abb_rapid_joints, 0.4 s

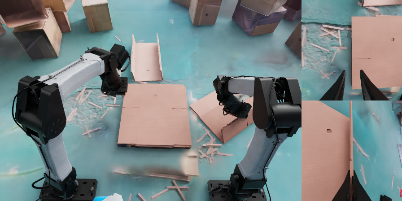R joints 3 110 65 -53 45 52, 302 -416 56, -7 -71 -70, -70 -47 54, 5. L joints -24 108 92 -64 -1 -24, 362 148 130, 17 -4 -98, -2 -100 4, 36. Camera -118 2 755, 58 1 -81, 1 -100 0
T_ROB_R: MoveAbsJ [2.6,109.8,64.5,-52.7,44.7,51.9], vmax, fine, tool0;
T_ROB_R: g_MoveTo 5.3;
T_ROB_L: MoveAbsJ [-24.4,108.3,91.8,-63.9,-1.5,-23.8], vmax, fine, tool0;
T_ROB_L: g_MoveTo 35.5;

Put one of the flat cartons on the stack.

T_ROB_R: MoveAbsJ [1.7,107.2,66.2,-57.9,45.1,49.2], vmax, fine, tool0;
T_ROB_R: g_MoveTo 0.0;
T_ROB_L: g_MoveTo 36.0;
